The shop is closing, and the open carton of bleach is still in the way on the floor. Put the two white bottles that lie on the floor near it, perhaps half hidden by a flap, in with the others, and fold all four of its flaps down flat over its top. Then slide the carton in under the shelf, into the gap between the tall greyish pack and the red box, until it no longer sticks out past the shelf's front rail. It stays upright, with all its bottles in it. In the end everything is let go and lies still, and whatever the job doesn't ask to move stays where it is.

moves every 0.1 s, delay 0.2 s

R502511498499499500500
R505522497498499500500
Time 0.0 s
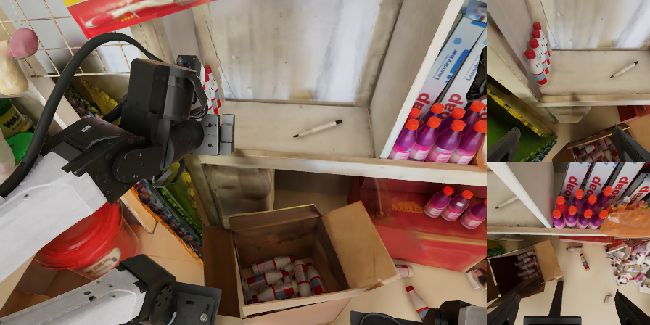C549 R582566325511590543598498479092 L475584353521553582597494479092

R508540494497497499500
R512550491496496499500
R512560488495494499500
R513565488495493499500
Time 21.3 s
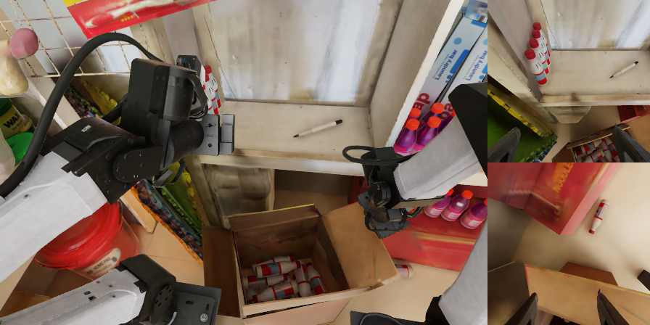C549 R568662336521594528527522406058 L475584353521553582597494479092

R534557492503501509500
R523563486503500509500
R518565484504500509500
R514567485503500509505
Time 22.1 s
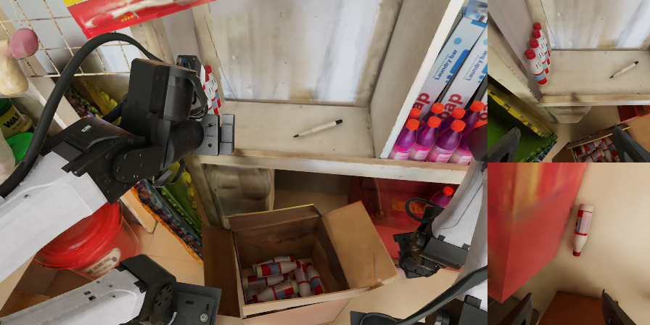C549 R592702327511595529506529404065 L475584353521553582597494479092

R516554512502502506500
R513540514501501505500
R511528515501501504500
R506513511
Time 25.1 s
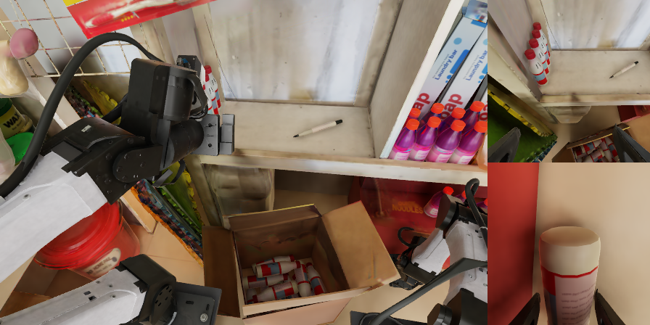C549 R602756336503595532491532406052 L475584353521553582597494479092

R500501500500501500486
R500500500500501500486
R500499501500500499486
R500499501500500500493
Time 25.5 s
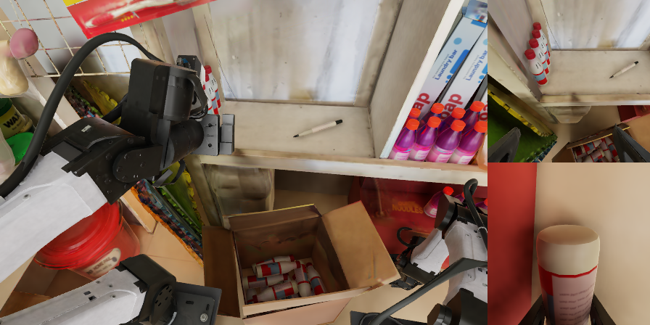C549 R601757336503595532491532406040 L475584353521553582597494479092

R500499501500500500493
R500491499500500500493
R500482496500499501490
R502466495500499503490
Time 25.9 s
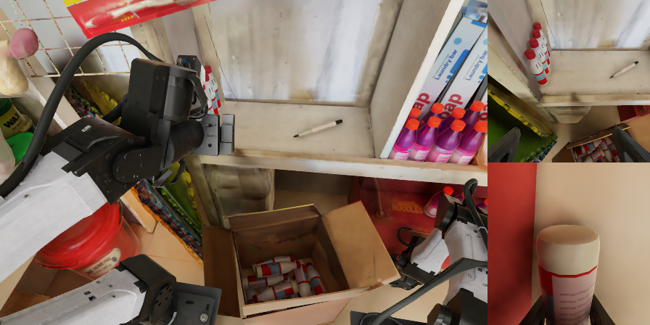C549 R601757336503595532491532406039 L475584353521553582597494479092

R508451501502498503490
R518436513506498502490
R523430517508497501490
R520449516508496500490
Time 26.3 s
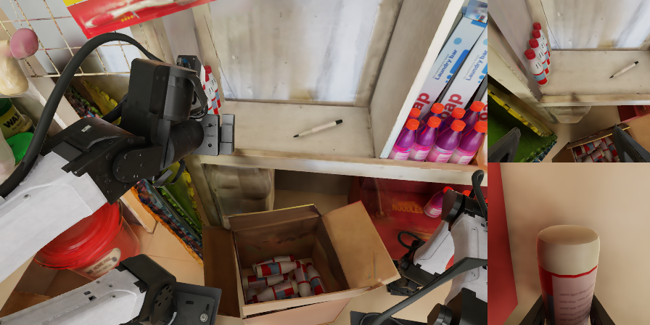C549 R596750328497597525488524404039 L475584353521553582597494479092

R514470514507496499490
R506486508505496500490
R504490506504497500490
R506490508504498500490
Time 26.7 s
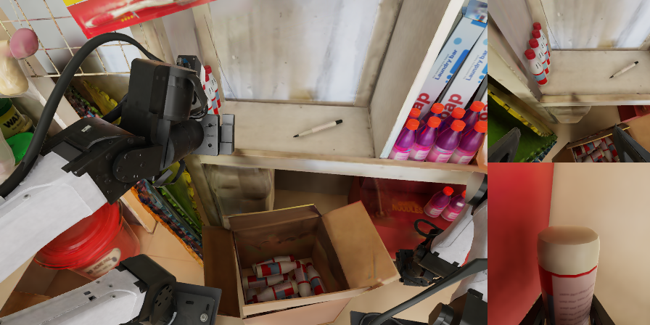C549 R601737331497596529489528405039 L475584353521553582597494479092

R508489509504498499490
R508490509503498499490
R508492509503499499490
R505494507
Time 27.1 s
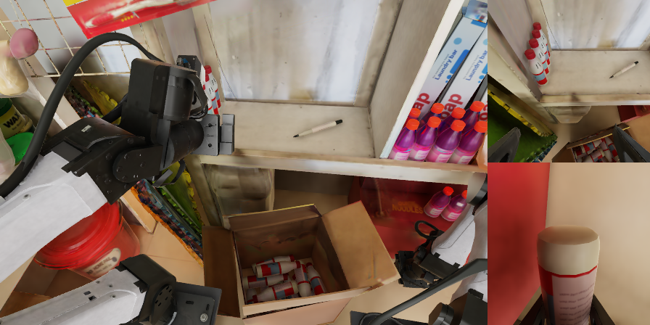C549 R600736330495596529490529405039 L475584353521553582597494479092

R502498503
hold
hold
hold
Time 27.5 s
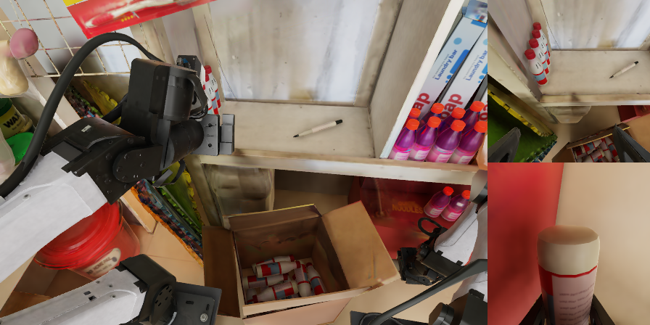C549 R602735332496595531491531405039 L475584353521553582597494479092

R501486497500500501490
R502472495500499502490
R505451496501498504490
R506440496501497505490
R504432497502496506490
R502431497502495506490
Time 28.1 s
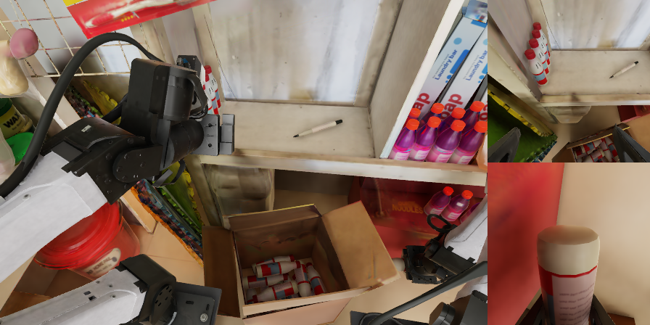C549 R602727330493595530490530405039 L475584353521553582597494479092

R497431496502494506490
R495432497502494505490
R490432498503494505490
R486432498503494504490
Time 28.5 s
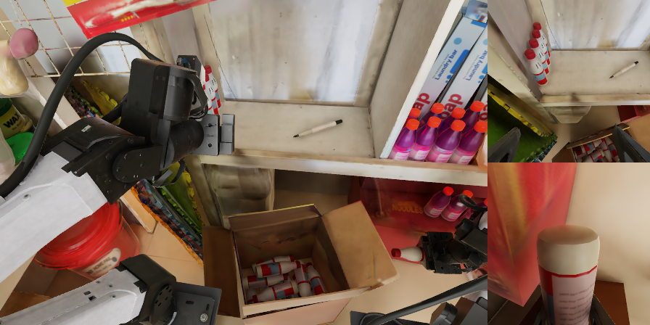C549 R604699328485594530491529405039 L475584353521553582597494479092

R476436497502493503490
R469439497502493502490
R456448496502492500490
R445455496501492499490
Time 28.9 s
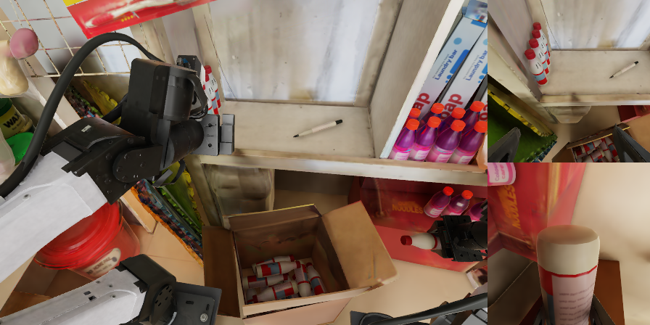C549 R600675326481593532495531405039 L475584353521553582597494479092

R435468492500493498490
R431478489498496497490
R430491485497498496490
R432498486497501494490
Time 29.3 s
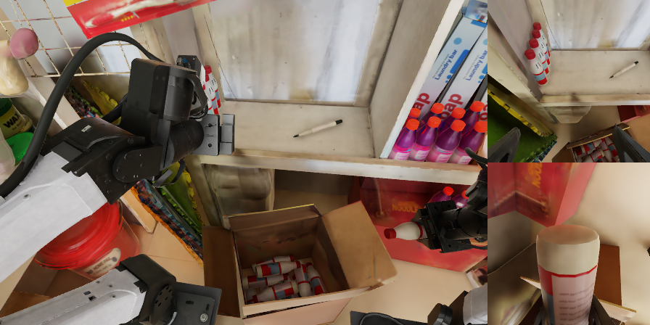C549 R585659326480592534507535407039 L475584353521553582597494479092

R434506485496503493490
R436512484495505492490
R440518486495506490490
R444522488496508489490
